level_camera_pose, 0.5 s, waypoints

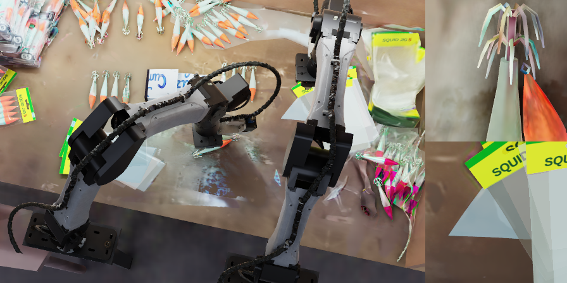R 226 1035 470, 0 100 -1, 100 0 -5, 20. L -14 1154 385, -2 100 -1, 10 0 -99, 22. Camera 1168, 0 95 31, 100 0 0
R557759367500600499600500495020 L497788346498600499510500401022

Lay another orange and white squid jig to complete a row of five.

L497788346499600500510500401009
